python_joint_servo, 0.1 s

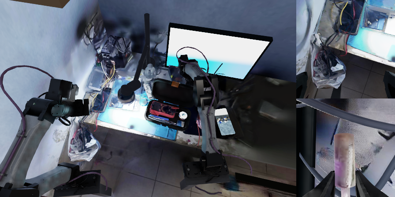R joints 3 146 119 -56 38 116, 515 -388 32, 13 -61 -79, -88 30 -38, 23. L joints -16 66 71 -68 -6 -15, 257 257 262, 48 -2 -88, 0 -100 2, 89. Camera -136 -35 937, 53 -3 -85, -8 -100 -2
right.servo_j([0.050, 2.555, 2.075, -0.970, 0.657, 2.022])
right.gripper.move(0.023)
left.servo_j([-0.274, 1.146, 1.245, -1.184, -0.112, -0.257])
left.gripper.move(0.089)

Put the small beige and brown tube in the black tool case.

right.servo_j([0.050, 2.528, 2.096, -0.978, 0.670, 2.032])
right.gripper.move(0.004)
left.gripper.move(0.090)
